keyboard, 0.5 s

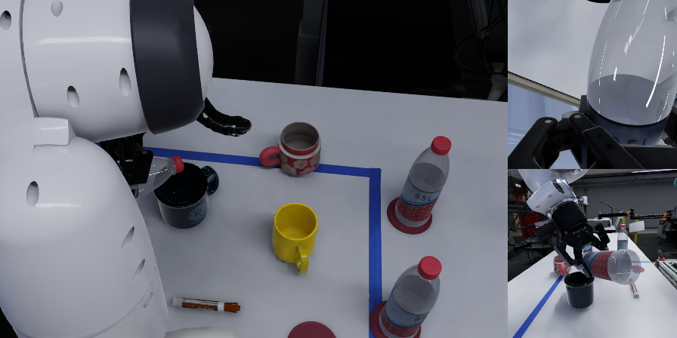R -232 767 536, -23 84 -48, 60 -27 -76, 66. Camera 938, 0 80 60, 100 0 0

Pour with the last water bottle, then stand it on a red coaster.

> d1 w1 x39
